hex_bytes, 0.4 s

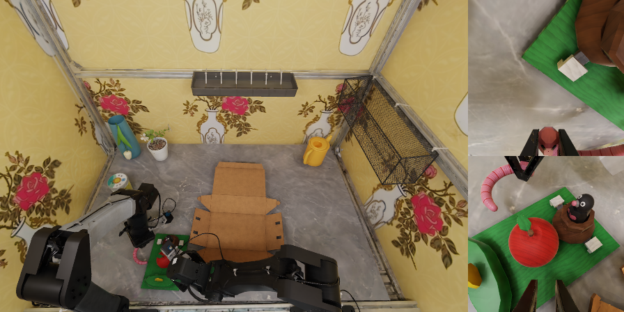R -175 795 221, -59 69 42, 59 2 81, 16. L -315 796 289, -17 98 -14, 62 0 -78, 15. Camera 845, 1 75 66, 100 -1 0

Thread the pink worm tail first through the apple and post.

75880D8447F57FB7F1D4285988085883681682DFFF
